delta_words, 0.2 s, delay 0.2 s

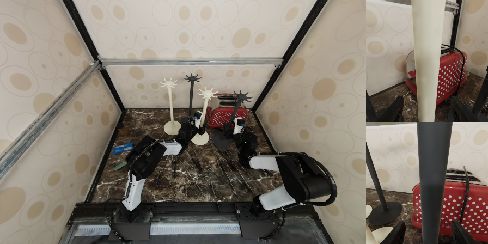R 289 601 486, -19 3 98, 98 0 19, 61. L 128 592 515, 62 -2 78, 78 0 -62, 61. Camera 795, 1 77 64, 100 -1 0

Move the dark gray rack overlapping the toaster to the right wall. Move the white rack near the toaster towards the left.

R up 1 away 6 tipaway 0 close 1 L down 8 away 1 tipnear 1 ccw 1 tipleft 1 close 1
